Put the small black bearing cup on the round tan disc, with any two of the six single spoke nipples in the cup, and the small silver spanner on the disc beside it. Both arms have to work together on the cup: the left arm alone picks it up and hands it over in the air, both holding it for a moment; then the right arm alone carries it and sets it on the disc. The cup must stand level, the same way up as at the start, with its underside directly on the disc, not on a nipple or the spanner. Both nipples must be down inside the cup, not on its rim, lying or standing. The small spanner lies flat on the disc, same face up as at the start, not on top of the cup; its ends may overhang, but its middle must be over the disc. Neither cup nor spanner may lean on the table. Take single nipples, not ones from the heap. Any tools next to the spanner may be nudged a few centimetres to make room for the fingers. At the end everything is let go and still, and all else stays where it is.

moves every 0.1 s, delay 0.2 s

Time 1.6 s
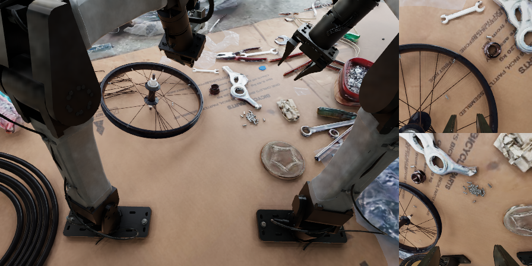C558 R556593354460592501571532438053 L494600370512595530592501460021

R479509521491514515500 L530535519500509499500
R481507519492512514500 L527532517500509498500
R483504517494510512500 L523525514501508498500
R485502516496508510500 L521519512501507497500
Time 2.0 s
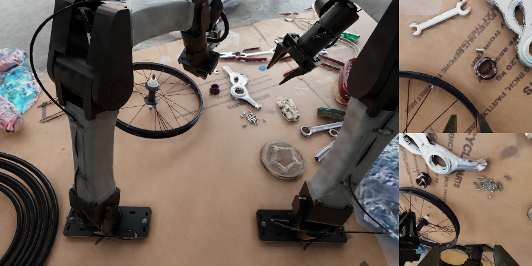C558 R550600358447585495556530423053 L503617375512596526589502454021

R488499514498506508500 L518511510501506497500
R490498513499505507500 L516506509501505497500
R492497511501503505500 L514499509502504497500
R494496510502502503500 L513495508503503496500
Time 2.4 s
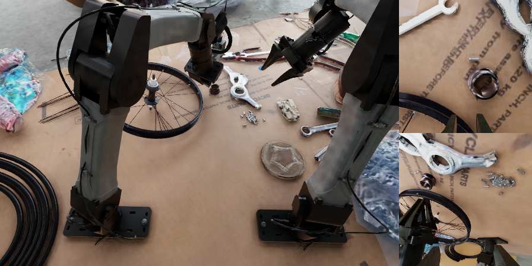C558 R548603360440579493547529416053 L506626377512596523586501450021

R495495508502501502500 L512492508503502496500
R495495508502501502500 L511493507502502497500
R496495508503500502500 L511493506502502497500
R496495508503500502500 L511493506502502497500
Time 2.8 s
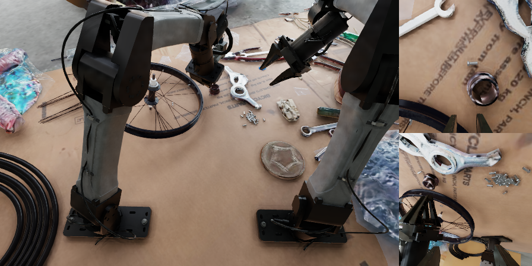C558 R547603361438578494544528415053 L506627378513596524586501449021

R496497506 L508496503501502498500
R497498504 L505498502
R499499502 L502500501
hold
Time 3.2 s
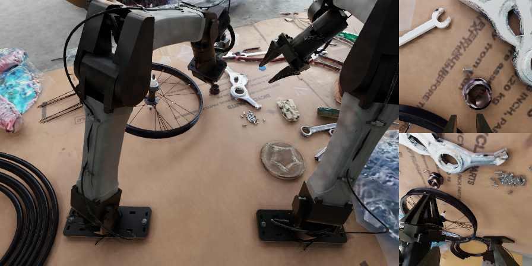C558 R546602363437578496544531416053 L509625379515596525585500447021

hold
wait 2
L501505503
L503509505
L503511505
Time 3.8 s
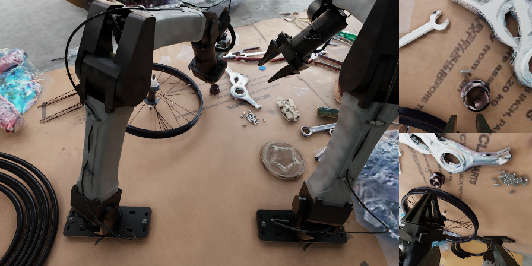C558 R546602363437577496544531416053 L509625379516596525585500447021

L503510505
L503507505
L503505505
L502506504
